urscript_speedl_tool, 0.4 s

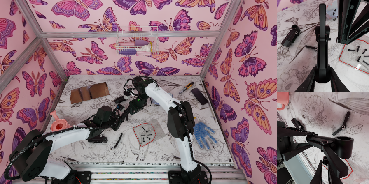R -39 757 443, -44 88 -20, 62 46 64, 10. L -111 792 422, 50 66 56, 75 0 -67, 30. Camera 884, 0 78 62, 100 1 0

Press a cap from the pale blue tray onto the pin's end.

speedl(in_tool([0.000, 0.000, 0.001, 0.00, -0.01, 0.01]), a=5) # right
rq_move(255) # right
speedl(in_tool([0.003, 0.001, 0.000, 0.00, 0.01, 0.00]), a=5) # left
rq_move(255) # left
